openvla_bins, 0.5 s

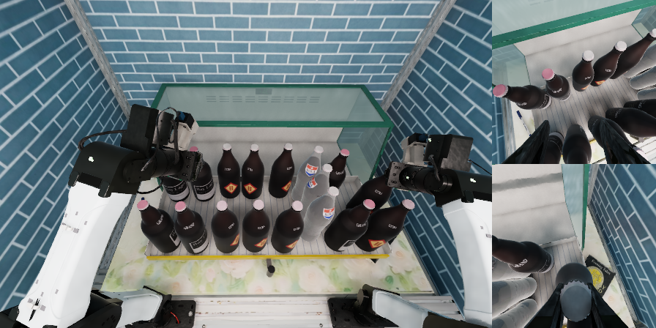R 435 30 614, 16 -5 99, 97 18 -14, 27. L -146 -8 548, 22 -3 97, 94 26 -21, 60. Camera 798, 1 -65 -76

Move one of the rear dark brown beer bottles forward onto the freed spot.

129 135 149 109 124 130 0 128 128 128 128 128 128 165
